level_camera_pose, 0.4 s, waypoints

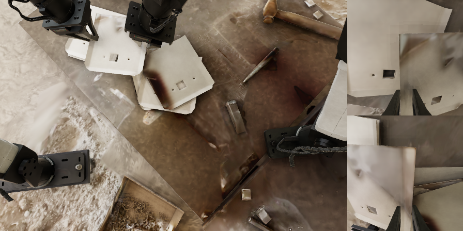R -77 452 281, -32 95 4, 94 32 -12, 16. L -213 454 302, 26 96 -3, 96 -26 -11, 17. Camera 516, -1 98 21, 100 1 0
R481613320468595504594532488016 L447613325526596497596474489017

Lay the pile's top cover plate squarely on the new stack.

R462606327459591512588542479016 L443610331536593488589462475016
